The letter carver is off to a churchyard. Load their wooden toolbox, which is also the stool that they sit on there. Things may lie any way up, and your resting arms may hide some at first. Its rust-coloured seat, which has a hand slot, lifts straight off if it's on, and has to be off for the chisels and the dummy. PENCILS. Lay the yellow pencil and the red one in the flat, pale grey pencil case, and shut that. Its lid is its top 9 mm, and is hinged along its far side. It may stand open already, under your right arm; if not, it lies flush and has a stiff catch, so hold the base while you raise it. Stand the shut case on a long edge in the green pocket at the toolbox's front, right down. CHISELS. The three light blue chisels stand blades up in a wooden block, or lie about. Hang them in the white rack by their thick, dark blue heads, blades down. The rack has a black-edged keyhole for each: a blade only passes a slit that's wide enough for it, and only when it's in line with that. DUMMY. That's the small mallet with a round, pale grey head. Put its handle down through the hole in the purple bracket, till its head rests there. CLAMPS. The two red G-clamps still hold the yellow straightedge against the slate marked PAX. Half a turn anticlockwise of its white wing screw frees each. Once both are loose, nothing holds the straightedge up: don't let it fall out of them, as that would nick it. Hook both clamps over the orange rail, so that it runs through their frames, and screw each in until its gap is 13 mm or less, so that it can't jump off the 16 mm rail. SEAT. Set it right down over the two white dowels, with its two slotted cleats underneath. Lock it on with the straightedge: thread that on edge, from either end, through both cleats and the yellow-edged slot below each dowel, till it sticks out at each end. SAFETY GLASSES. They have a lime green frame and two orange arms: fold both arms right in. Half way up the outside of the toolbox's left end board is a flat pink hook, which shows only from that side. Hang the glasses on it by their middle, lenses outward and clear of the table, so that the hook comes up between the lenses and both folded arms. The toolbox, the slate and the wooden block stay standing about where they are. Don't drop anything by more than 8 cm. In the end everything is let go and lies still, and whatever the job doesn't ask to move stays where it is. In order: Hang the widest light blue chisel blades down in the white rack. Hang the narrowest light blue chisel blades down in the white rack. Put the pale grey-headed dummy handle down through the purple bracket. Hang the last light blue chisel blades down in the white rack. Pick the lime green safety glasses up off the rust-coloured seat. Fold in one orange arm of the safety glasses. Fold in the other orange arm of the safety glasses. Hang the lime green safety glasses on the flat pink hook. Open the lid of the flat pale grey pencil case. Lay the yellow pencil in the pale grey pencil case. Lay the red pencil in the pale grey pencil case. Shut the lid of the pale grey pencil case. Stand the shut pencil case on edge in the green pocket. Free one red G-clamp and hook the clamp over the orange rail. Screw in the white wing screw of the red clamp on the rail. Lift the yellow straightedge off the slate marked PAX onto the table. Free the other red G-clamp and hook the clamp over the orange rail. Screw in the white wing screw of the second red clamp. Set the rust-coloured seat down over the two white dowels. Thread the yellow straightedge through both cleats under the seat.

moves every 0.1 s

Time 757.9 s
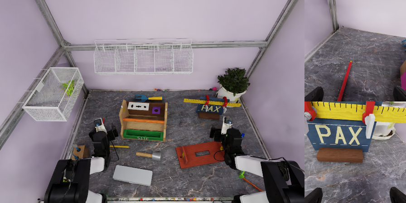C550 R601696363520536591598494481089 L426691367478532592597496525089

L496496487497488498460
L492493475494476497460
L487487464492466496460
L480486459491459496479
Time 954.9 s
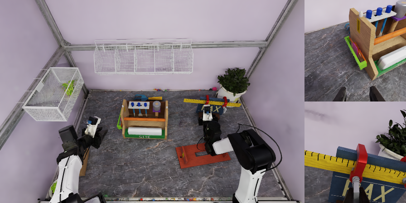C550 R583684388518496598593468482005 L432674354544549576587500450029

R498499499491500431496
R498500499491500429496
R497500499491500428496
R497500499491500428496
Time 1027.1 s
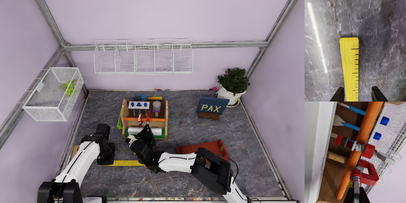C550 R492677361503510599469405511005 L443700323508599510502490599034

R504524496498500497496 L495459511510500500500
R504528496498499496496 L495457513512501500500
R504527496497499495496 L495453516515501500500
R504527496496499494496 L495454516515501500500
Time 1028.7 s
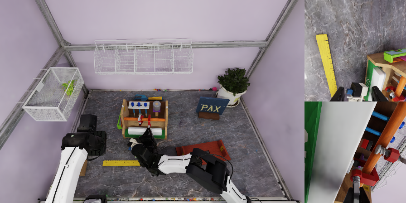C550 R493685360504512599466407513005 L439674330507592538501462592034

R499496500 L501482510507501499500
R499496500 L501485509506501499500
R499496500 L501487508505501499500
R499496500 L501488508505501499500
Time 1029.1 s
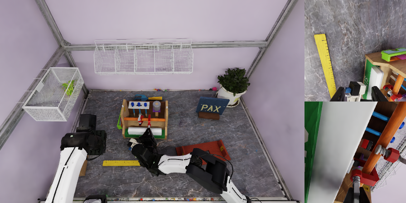C550 R493685360504512599466407512005 L439672331507592539501461592034

R499496500 L501488508505501499500
R499496500 L501490507504501499500
R499496500 L501494505503501499500
R500497500 L501497504
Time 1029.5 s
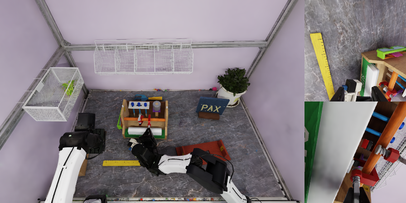C550 R493685360504512599465407513005 L439670332508591542502458591034

R500497500 L500499503
R500497500 L500499503
R500497501 L500499502
R500497501
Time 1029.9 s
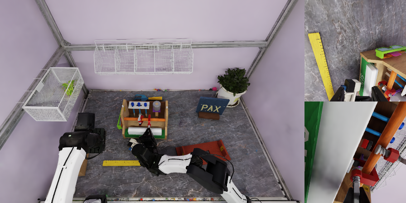C550 R493685360503512599465407513005 L439670332509590543502457590034

R500497500
R499497500
R499497500
R500497501
R500497500
R500498500
R499497500
R500498500
R500498500
R500498500
R500498501
R499498501
R499498500
R499498500500501510496
R499499501501502519496
R499500500501505536496
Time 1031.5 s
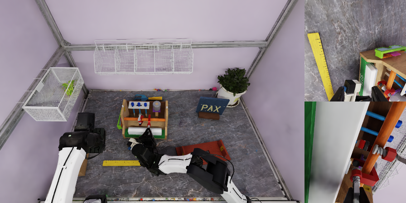C550 R493685360502512599474404512005 L439670332509590543502457590034

R500501500502507550496
R501501500502509560496
R501502500502510565496
R502502500502510567496
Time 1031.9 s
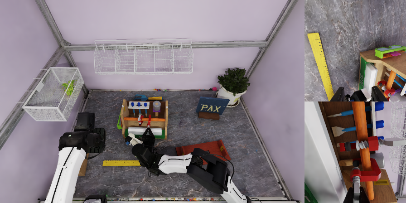C550 R495685360504510599527404509005 L439670332509590543502457590034

R502502500502510569496
R502502500502510569496
R502502500502511570496
R502503500502511570496
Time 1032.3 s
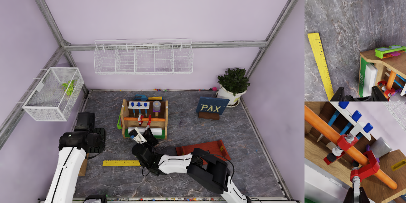C550 R496687359506510599580440501005 L439670332509590543502457590034

R503503500502511570496
R503503501502510569496
R503503501503510569496
R503504500503510569496
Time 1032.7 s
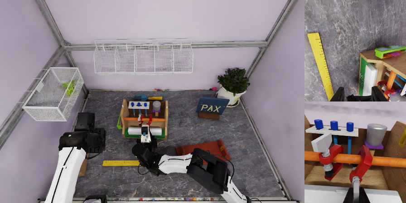C550 R496689359508510599600502492005 L439670332509590543502457590034

R503506500504510569496
R504508500504509568496
R506511501505509568496
R506512502505509568496
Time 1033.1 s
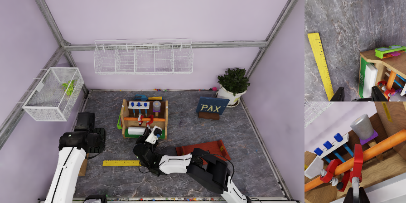C550 R494691359507511599577563488005 L439670332509590543502457590034

R506512502506509569496
R506512502506509569496
R506512502506509569496
R506512502505508569496
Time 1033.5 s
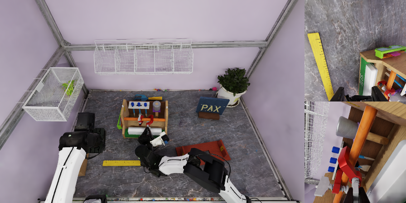C550 R491692360507509599522597490005 L439670332509590543502457590034

R506511502505507569496
R505511501504506557496
R505510500503505546496
R505507501498504519496
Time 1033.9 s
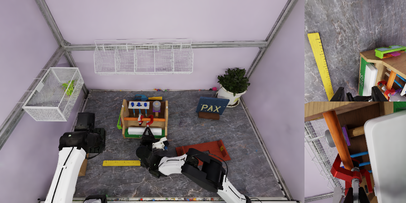C550 R489691360505508600471595494005 L439670332509590543502457590034

R505504501493503498496
R505500502486500479496
R503495503480498467496
R503493505476495463496
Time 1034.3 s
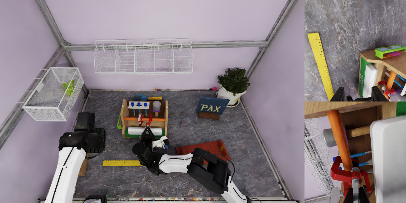C550 R489690360506519598485597482005 L439670332509590543502457590034

R504495506473493461496
R506494507471490467496
R507493506469490470496
R510493505469490476496
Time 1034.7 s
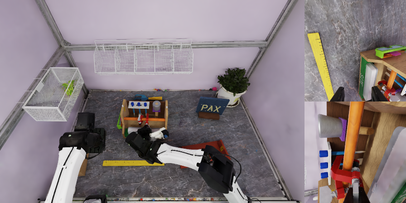C550 R489688360506545589516587454005 L439670332509590543502457590034

R511493504470491480496
R510495504474493485496
R509497504478496487496
R509501503486498490496
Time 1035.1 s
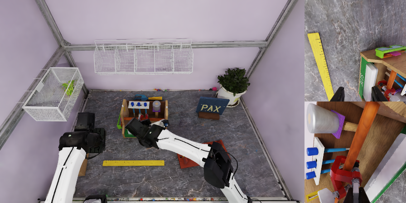C550 R490683360503568573529569434005 L439670332509590543502457590034

R509502502492499492496
R509504502497500493496
R508505503498501493496
R507506504499501494496
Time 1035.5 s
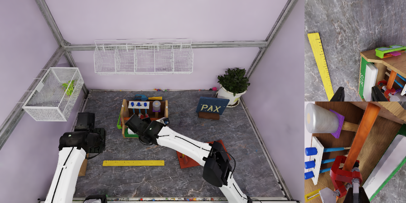C550 R491682360503572570530566431005 L439670332509590543502457590034

R507507504499501494496
R506511504499501494496
R506510503500501495496
R505507503501501496496
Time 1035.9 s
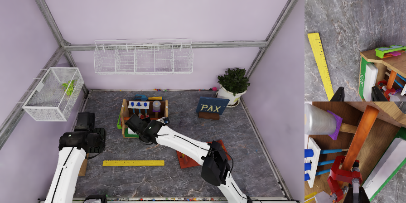C550 R492683360506573568532563430005 L439670332509590543502457590034

R504502502501501498496
R502500501
hold
hold
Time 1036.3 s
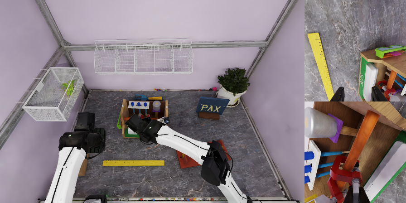C550 R493683361507572569533564430005 L439670332509590543502457590034

hold
hold
R500501499500500499540 L500500500500500500493
R500501499500500499540 L500500500500500500493
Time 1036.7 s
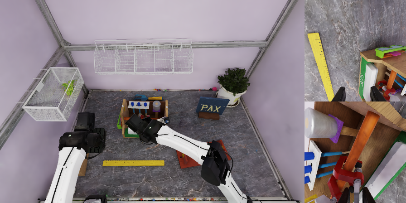C550 R493683361508572569533564430030 L439670332509590543502457590029

R500501499500500500540
R499502499499500500515
R498502498499500500509
R499502498
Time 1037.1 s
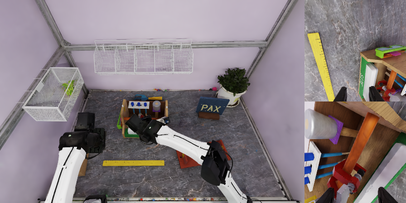C550 R493684361508572569533563430058 L439670332509590543502457590027

R498501499
R499498500
R498498500
R499489493500498500500
R500482487500496499500
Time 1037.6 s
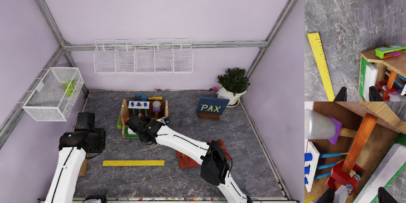C550 R493684361509572569534563430058 L439670332509590543502457590027

R511478478497495496500
R520472471494494494500
R524470470494494494500
R532476470490495494500 L508500504501501500500
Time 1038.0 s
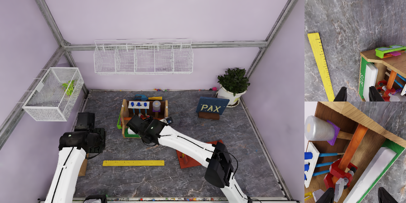C550 R498679355511574566539558428058 L439670332509590543502457590027

R539488470486496494500 L517500507501502501500
R544499469483497492500 L524499511502503502500
R546503468482498493500 L524498514503501502500
R548502470482500494500 L520496516505499502500
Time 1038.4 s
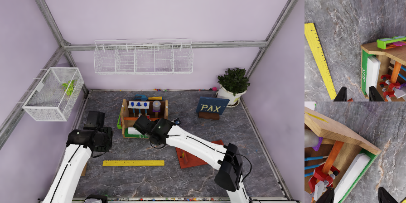C550 R509678347516582555544545422058 L447670334511590541507458590027

R548501471482500495500 L519496516505498502500
R535498477486499497500 L512496513505498502500
R536501477487500498500 L513496514505498502500
R538504476487501498500 L514495515505499502500
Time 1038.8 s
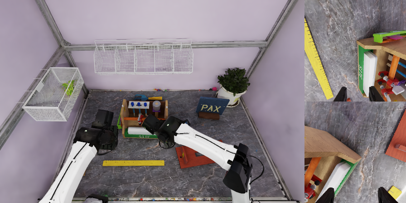C550 R519679341520587544544532416058 L453670337510590543508456589027

R545507473485503497500 L519496516505500503500
R535501479489502499500 L514496514504499502500
R535503480490503500500 L514496513504499502500
R537506479490504500500 L515496514505499502500
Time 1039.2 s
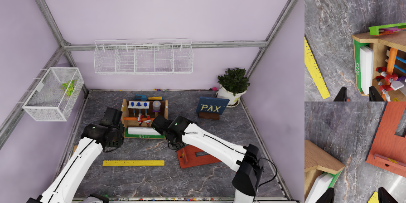C550 R530681336524591534541522411058 L459670339509589545510455589027

R544510478489506500500 L520496515505500502500
R534506483492505501500 L515497513504499502500
R533506483493505502500 L514496513504499502500
R534508482493506503500 L515495514505499502500
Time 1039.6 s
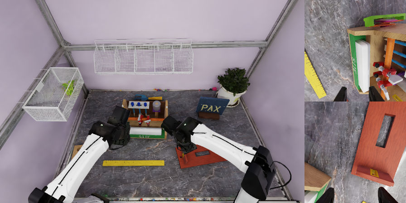C550 R541684332528593525535515407058 L465670342509588546512453588027

R541512481492508502500 L520496515505500502500
R532508486494506503500 L515497513504500502500
R529508486494506503500 L515497513504499502500
R530510484494506503500 L516496513505499502500
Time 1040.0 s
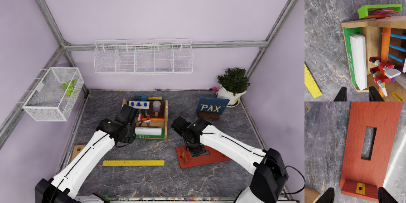C550 R552688329530594517526509404058 L471670345508588547514452587027

R538514482493508503500 L521496514505500502500
R530509485494506503500 L516497512504500502500
R529510486495505503500 L515497513504500502500
R529513485494505503500 L516497514504500502500
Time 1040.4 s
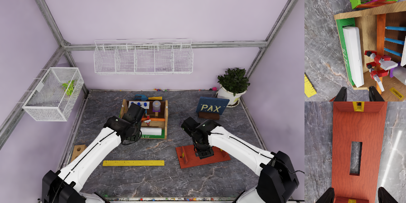C550 R562692326531595509518504402058 L477670348508587549516450585027

R536518481493506503500 L521496515505501502500
R527511486495505503500 L516497512504500502500
R515516489497502504500 L515500512504499502500
R506520493498500504500 L513501513503499502500
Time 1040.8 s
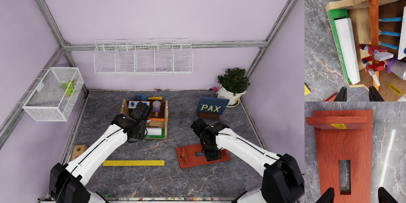C550 R571697323531595503511499401058 L482670350507586550518449584027

R505525492498499503500 L514503513503499501500
R504522494499500503500 L513503512503500501500
R502515496 L508501509503499501500
R501511496 L508501509503499501500
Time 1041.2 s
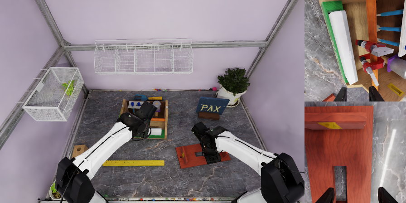C550 R572702323530595503511500401058 L486671353507586551519449584027

R500509495 L508501510503499501500
R501509493497499502500 L508503510
R502509492496499501500 L508504509
R502509491496499501500 L507503509
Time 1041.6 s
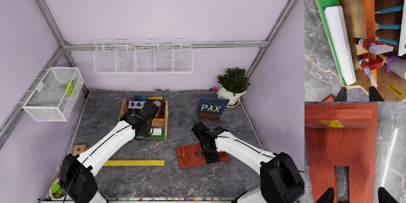C550 R572703323530595504511501401058 L488673354507586551519449584027

R502509491496500501500 L508503509
R502509491497500501500 L508502509
R502508491497500501500 L506501507
R502507491497500501500 L503500505
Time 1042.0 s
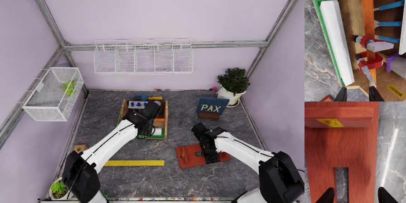C550 R572704323530595504511501401058 L490674356507586551519449584027

R502505491497500501500 L501499504
R502505491497500501500 L501499503
R503505490496500501500 L501499503
R503505490496500501500 L501499503
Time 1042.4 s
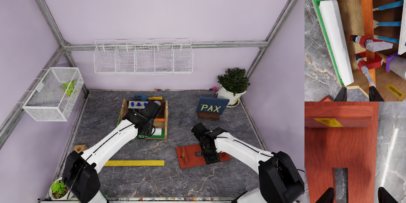C550 R572705323529596504511500401058 L490674356507585552519448583027

R502503492497500501500 L501500503
R501501495 L501500502
R500500497
R500499498
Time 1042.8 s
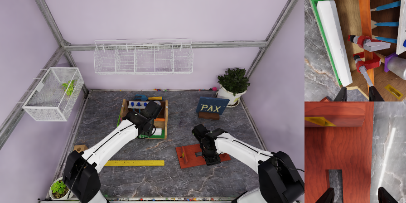C550 R572706321529596501511498401058 L491674357506585553519447583027

R500498499
R500498500
R501498500
R501498500
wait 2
